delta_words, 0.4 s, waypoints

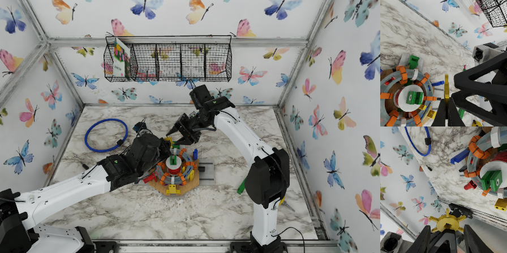R -61 632 458, -75 66 -5, 62 67 -42, 46. L -83 639 434, 38 50 78, 76 -65 5, 5. Camera 883, 0 78 63, 100 0 0

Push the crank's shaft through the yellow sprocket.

R right 33 up 27 near 1 tipaway 0 open 1 L close 5
